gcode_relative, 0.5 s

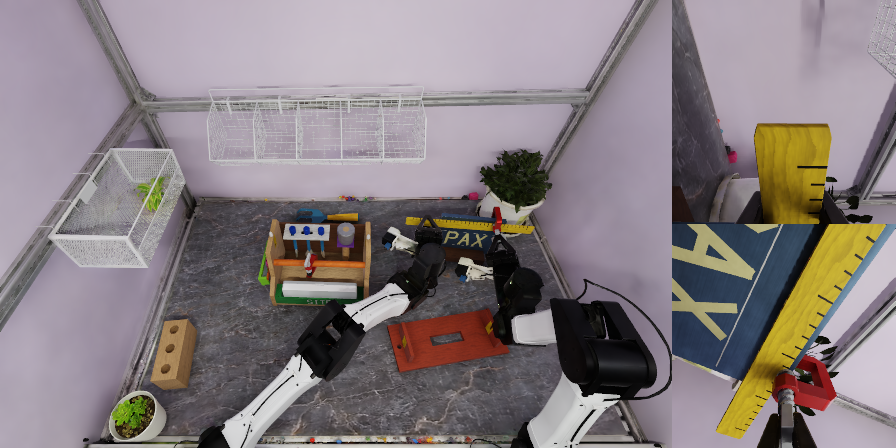R 471 -349 153, 99 -13 3, 4 49 87, 5. L 547 -178 135, 98 -18 1, -1 2 100, 27. Camera -60 60 872, 64 1 -77, 0 -100 -2

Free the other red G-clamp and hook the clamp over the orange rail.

T1 G91 G1 X0.9 Y0.5 Z-3.9 A0.0 B0.5 C0.1 S0.0
T2 G91 G1 X0.5 Y-0.3 Z0.4 A0.0 B0.0 C0.0 S13.7
